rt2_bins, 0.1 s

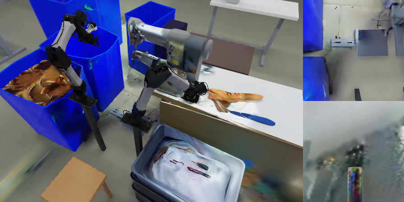R 337 -496 32, 56 4 -83, 3 -100 -3, 11. L 271 267 306, 47 -3 -88, -2 -100 2, 92. Camera -596 -645 1021, 59 30 -75, 45 -89 0

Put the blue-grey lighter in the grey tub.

0 117 126 137 128 128 116 243 128 128 128 128 128 128 0
